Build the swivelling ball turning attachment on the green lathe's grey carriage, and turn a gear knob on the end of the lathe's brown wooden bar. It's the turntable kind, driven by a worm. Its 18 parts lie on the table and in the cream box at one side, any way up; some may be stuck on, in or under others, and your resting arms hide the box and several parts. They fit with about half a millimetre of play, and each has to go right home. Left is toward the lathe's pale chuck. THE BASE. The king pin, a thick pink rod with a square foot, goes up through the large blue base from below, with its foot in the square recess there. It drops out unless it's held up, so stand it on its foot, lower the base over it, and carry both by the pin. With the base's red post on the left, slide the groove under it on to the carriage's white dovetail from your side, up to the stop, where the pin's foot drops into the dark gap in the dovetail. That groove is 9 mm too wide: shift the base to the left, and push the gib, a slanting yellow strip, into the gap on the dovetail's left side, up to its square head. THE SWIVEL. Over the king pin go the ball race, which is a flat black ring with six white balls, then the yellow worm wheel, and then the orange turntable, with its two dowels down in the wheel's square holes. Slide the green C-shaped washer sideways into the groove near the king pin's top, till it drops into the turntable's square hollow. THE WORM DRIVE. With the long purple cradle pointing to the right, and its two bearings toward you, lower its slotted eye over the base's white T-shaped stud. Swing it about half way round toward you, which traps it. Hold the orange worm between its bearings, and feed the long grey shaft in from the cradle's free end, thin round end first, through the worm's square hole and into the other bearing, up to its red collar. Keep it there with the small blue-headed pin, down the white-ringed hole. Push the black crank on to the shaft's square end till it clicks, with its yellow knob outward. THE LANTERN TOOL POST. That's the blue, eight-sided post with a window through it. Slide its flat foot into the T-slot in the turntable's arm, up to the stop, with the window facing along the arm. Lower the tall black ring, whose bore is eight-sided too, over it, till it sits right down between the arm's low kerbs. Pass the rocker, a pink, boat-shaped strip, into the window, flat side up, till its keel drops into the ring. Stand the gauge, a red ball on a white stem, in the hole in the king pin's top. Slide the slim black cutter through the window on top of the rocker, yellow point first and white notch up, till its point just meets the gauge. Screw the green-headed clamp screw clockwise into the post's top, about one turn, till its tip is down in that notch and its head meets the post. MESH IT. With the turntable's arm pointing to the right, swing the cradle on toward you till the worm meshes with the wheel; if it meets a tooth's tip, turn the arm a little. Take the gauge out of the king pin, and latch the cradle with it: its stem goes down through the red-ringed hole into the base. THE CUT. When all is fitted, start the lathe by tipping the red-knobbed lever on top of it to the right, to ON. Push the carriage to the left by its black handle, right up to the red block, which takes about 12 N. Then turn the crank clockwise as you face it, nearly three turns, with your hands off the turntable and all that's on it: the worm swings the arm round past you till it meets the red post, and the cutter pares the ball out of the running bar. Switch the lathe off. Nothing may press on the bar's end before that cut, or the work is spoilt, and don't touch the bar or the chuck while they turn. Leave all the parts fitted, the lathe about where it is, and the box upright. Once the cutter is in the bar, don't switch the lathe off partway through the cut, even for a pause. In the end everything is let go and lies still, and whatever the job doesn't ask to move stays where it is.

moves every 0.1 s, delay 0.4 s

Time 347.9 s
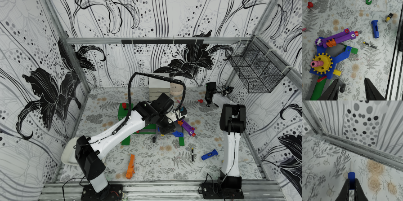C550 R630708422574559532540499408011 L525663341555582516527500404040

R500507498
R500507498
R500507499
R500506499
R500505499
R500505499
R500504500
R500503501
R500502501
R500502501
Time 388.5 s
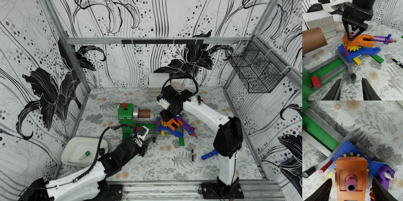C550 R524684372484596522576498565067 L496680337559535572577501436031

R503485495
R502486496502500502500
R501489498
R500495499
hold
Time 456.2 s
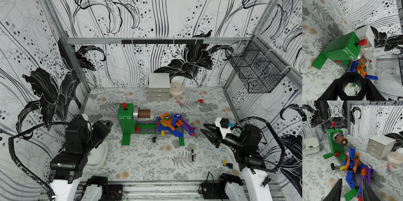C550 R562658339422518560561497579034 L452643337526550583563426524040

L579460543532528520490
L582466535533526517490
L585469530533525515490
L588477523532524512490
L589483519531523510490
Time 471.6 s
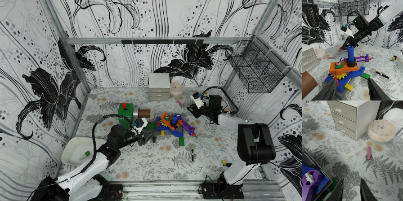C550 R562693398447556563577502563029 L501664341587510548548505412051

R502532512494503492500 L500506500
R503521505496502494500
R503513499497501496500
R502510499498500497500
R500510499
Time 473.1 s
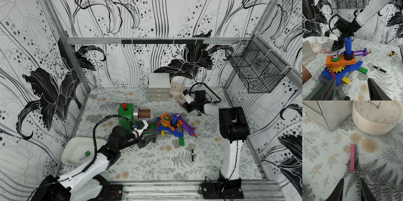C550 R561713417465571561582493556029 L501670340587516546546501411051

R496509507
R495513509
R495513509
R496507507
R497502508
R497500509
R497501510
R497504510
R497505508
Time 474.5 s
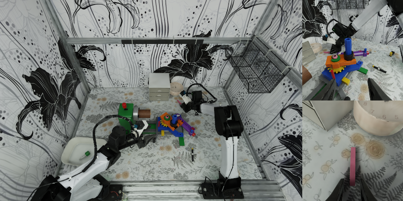C550 R559719421465572560582493557029 L501669340587516546546501411051

R500499503
R499500502
hold
hold
hold
hold
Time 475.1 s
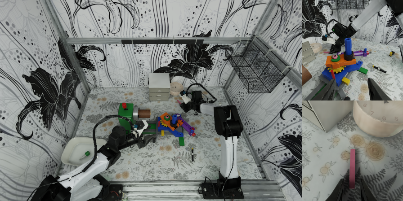C550 R558719422465571560582492557029 L501669340587516546546501411051

hold
R501502499
R500502499
R501502499
hold
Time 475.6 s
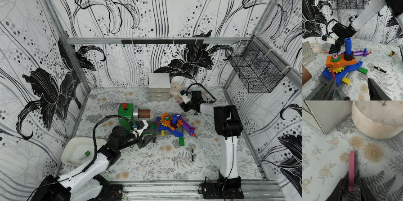C550 R558719423464571561582492556029 L501669340587516546546501411051

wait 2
R500500499499500500472
R500501499499500500472
R500501499499500500490
R500501499499500500494
R500501499499500500494
R500500499499500500494
R500496499
R500490499
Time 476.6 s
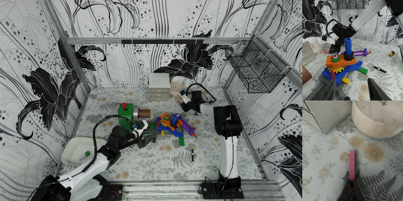C550 R558719423465571561582492556008 L501669340587516546546501411051

R500476499
R500461499
R500462500
R500464501503500501494
R500466503505500501494
R500468504506500501494
R499468505507500501494
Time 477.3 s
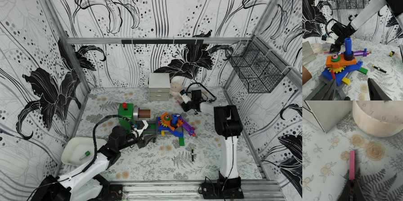C550 R558719422465574558582495557008 L501669340587516546546501411051

R499467506507500501494
R499470506507500501494
R500480505505500501494
R500492503
R500501502
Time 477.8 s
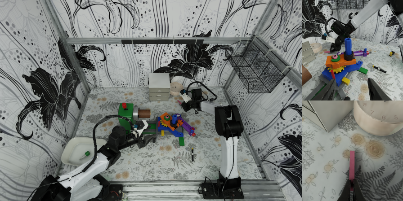C550 R558716421465575557582495557007 L501669340587516546546501411051

R500503501
R500503501
R500503501
R500503501
R500503501
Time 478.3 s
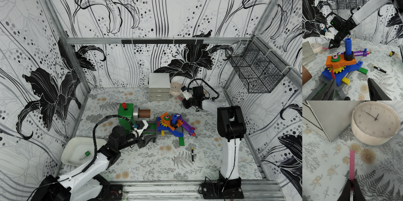C550 R558709422465571561582493556007 L501669340587515546546501411051

R500504500
R500504500
R500504500
R500504499
R499504499
R499504499
R500504500
R500504500
R500504499
R499503499
R498493485
R497482470
R495469445
R492449431
R487436425505499501494
R486437424505499501494
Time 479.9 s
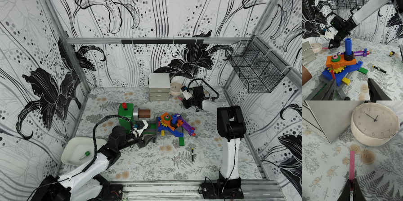C550 R558710421465571560582493556007 L501669340587515546546502411051

R487451421
R487464418
R489471415496501498494
R491472414496502498494
R498477418495502499494
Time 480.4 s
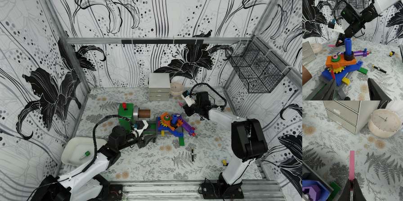C550 R554695398461569561581494559007 L501669340587515546546502411051

R503483421495503498494
R510494432494504498494
R513502441494504497494
R511510459493503497494
R507514472494502497494
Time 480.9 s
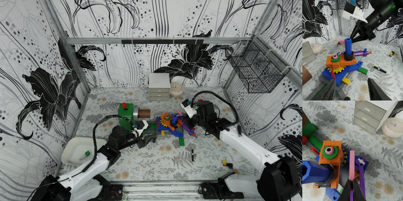C550 R545675364456566561578494563007 L501669340587515546546502411051

R503518487494501497494
R502520495496501497494
R503521499497501497494
R503523500
R503516499
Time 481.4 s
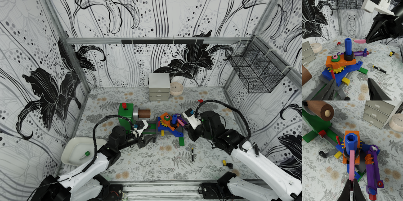C550 R544672347454567558577498564007 L501669340587515546546502411051

R503508500
R502501500
R503501500
R503502499
R503503499
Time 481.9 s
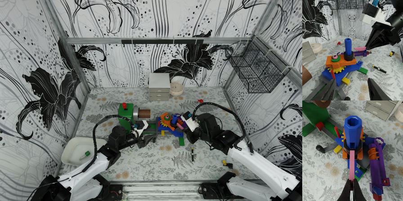C550 R544678346455571554577499564007 L501669340587515546546502411051

R503502499
R503501499
R502498499
R501498499
hold
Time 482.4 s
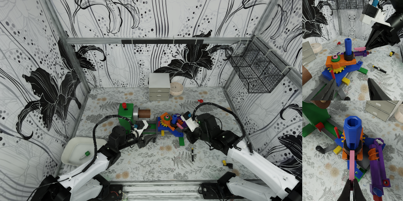C550 R544679346455571555577499564007 L501669340587515546546502411051

hold
hold
hold
R498501502
R496501503499501501494
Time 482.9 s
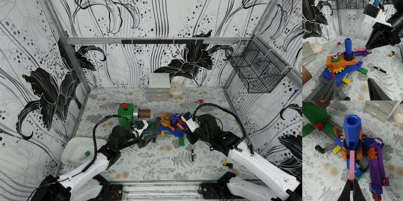C550 R545679346456570556577498564007 L501669340587515546546502411051

R495501505
R493502507498502501494
R495501506
R496498505
R497495504
R497495504
R497495504
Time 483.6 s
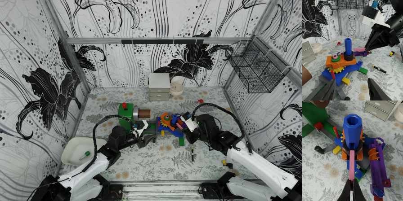C550 R544680347456571555578499563007 L501669340587515546546502411051

R498495504
R498495504
R498495503
R499496502
hold
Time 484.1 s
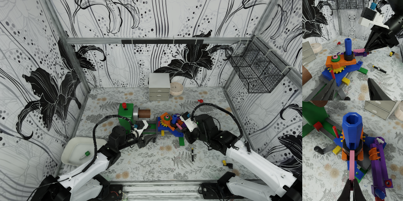C550 R543681347457571555578500562007 L501669340587515546546502411051

hold
hold
hold
R500500501
R499500502
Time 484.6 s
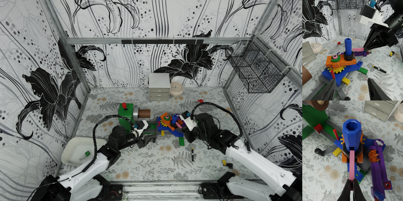C550 R543679348456571556578500562007 L501669340587515546546502411051

R498501503
R497501504
R497500504
R497499504
R498498503
R498499502
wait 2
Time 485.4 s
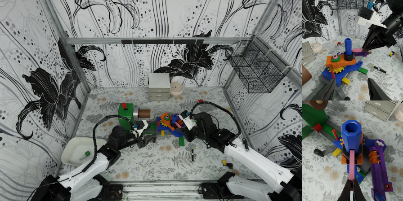C550 R542680349457571555578500562007 L501669340587515546546502411051

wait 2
R498499502
R496499504
R495499506
R494500507
R495500506
R495500506
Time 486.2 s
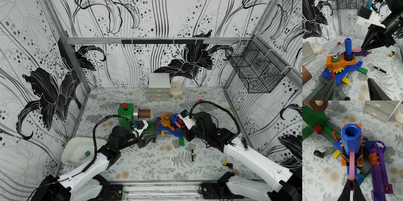C550 R541680350456571555578500562007 L501669340587515546546502411051

R495500506
R495499506
R494500506
R494500507
R495500506
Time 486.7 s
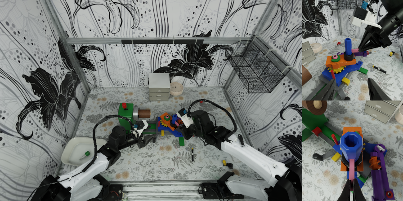C550 R539680352456571555578500562007 L501669340587515546546502411051

R495500506
R495500506
R495500506
R496500504
R498500501
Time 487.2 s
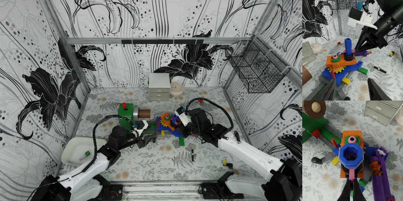C550 R537680355456571555578500562007 L501669340587515546546502411051

hold
hold
hold
R500502500
R500504500
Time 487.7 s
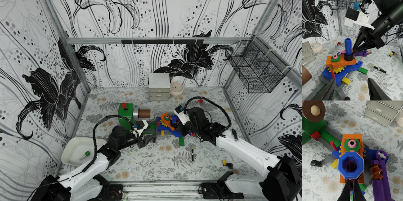C550 R536680357456571555578500562007 L501669340587515546546502411051

R500506500
R500509499
R501510498
R502511497
R502512496
R503512496
R502511496
R501506498
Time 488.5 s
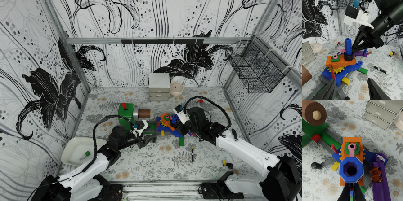C550 R535679358455569557578500562007 L501669340587515546546502411051

R500500500500500500494
hold
hold
hold
R500500500500500500514
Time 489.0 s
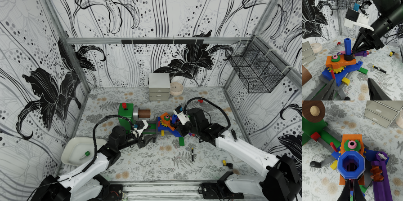C550 R536681357456570556578500562007 L501669340587515546546502411051

R500500500500500500511
R500500500500500500509
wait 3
R504495495
R507490491
R510485487
R513481484
R511484487
R507489492
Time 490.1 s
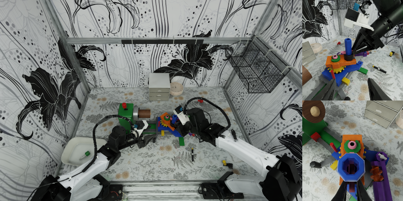C550 R535681357456570557578500562018 L501669340587515546546502411051

R505494496
R504494497
R503493498
R503493499
R502492499
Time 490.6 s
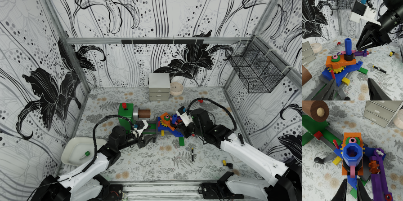C550 R538677353456570557579500562018 L501669340587515546546502411051

R501491500
R500492501
R500496501
hold
hold
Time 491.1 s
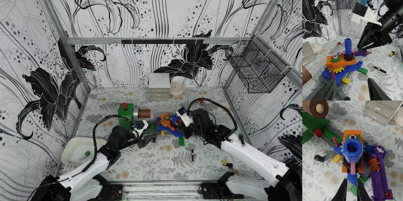C550 R539677352456571556579500562018 L501669340587515546546502411051

hold
R511499498495509504500 L501503496498495501500
R522498495490519508500 L502507492496491502500
R534497499484532514500 L500511486495484503500
R540498505479541518500 L494517485493477504500
R541504522476548521500 L487528487492472505500
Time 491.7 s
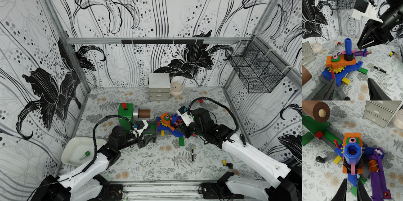C550 R539676353456570556579500562018 L501669340587516546547502412051

R540510534475551523500 L481535491492468506500
R540520547475552524520 L477537494494466505500
R541527553476553525520 L475533494496466504500
R543529558478552526511 L473525494500467501500
R544529560481552527500 L473519494503468499500
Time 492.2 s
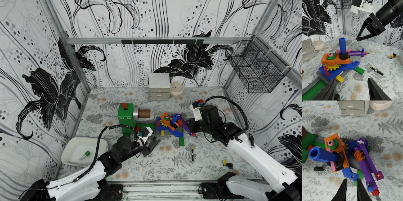C550 R551672356467573560594524523018 L505670331580518557558500418051

R545529561484550527500 L472516495504472498500
R545530561485549526500 L472510495506475496500
R542532563487546524500 L475503501505480495500
R541534564488544523500 L481502505503485496500
R536539562489540520500 L485502507502490498500
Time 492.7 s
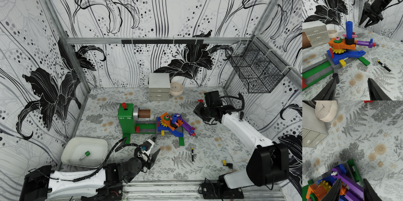C550 R569681379485583554575546452038 L503679322561522576578502437051

R532543560488537519500 L489504505501493499500
R524546553489532516500 L491505503501496500500
R519547546489528514500 L492506503500496501500
R514546530489523511500 L494506502
R512544521490520510500 L496504501
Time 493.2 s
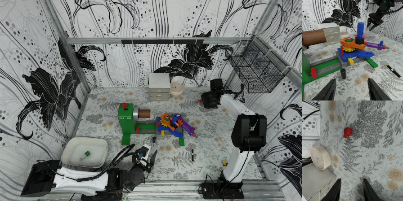C550 R587691408492586551523551417038 L499679321549516586587501450051

R508535506490514506500 L498504500
R505527497492509504500 L498504500
R503521492493505502500 L499504500
R502518492494503501500 L500502500
R502518493494502500500
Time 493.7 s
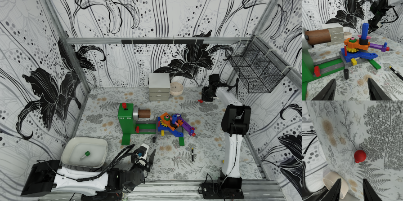C550 R593702428494587548489548413038 L498680322546515588589500454051

R502518493494502500500
R502517494495502500500
R502515496496501500500
R502510497497501499500
R502506498
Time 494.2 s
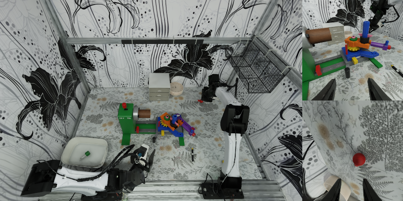C550 R593704428494588546484545412038 L497681322545516588589502454051

R502502499
hold
hold
hold
R501506504501502501500
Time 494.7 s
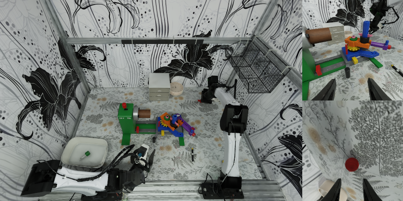C550 R594708427494590542483541410038 L497681322545516588589502454051

R502511507502503501500
R503515509502504502500
R503515509502504502500
R502511507502503501500
R501507507502502501500
R499506507
R499508508
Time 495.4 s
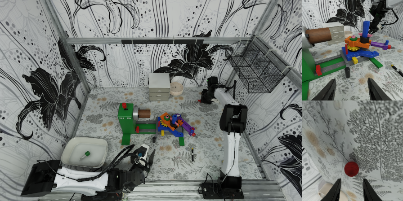C550 R594710428495590543481541411038 L497681322545517588589502454051

R499508508
R499507509
R499502508
R498500507
R498496507503500500500
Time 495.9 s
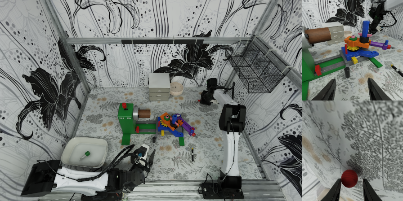C550 R595715429495591542478540411038 L497681322545517588589502454051

R498496507
R498496506
R499496506
R498497505
R498497504
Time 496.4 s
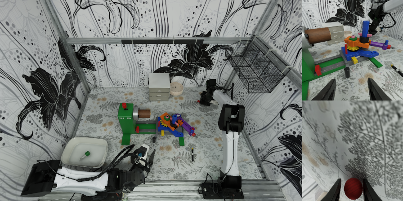C550 R595717429495591542478540411038 L497681322545517588589502454051

R498498503
R499499501
hold
hold
hold
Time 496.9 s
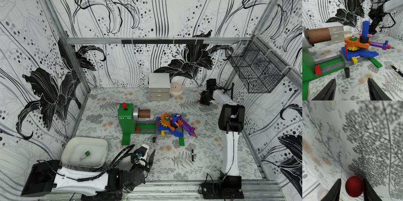C550 R595717431495590544477542412038 L497681322545517588589502454051

hold
hold
hold
hold
hold
